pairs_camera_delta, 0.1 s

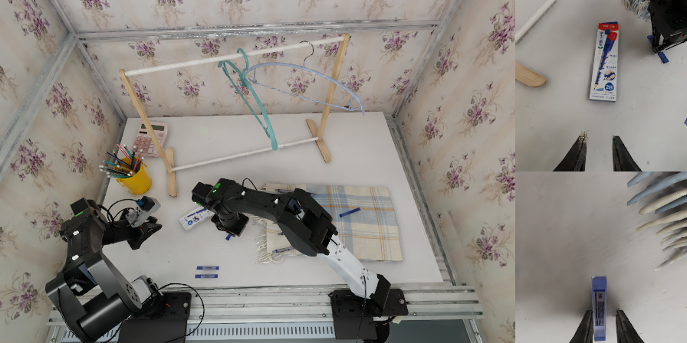R -80 194 959, 6 55 83, 87 39 -31, 22. L -307 159 874, 56 -2 83, 65 63 -43, 24. Camera 923, -2 -54 -84

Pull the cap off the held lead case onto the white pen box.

R: position x=-5 y=-21 z=-25 rotation rx=+0.2 ry=-8.7 rz=-11.1 grip=+1 | L: position x=+0 y=+0 z=+0 grip=+1
